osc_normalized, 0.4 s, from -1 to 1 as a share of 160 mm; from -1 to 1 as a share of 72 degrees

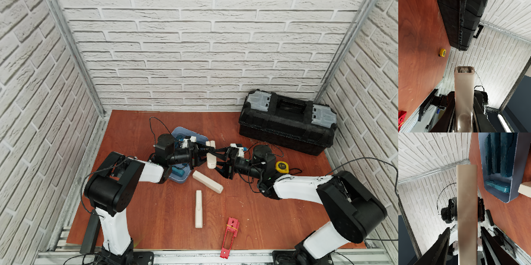R 309 -2 198, 39 91 -12, -30 0 -95, 51. L 347 2 183, 20 -98 -6, 31 0 95, 25. Camera -137 61 877, 64 -2 -77, -1 -100 1

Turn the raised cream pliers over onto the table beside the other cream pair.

[-0.195, -0.238, -0.166, -0.209, -0.107, 0.161, -0.12, -0.157, 0.300, -0.213, 0.200, 0.047, -0.021, 1.00]
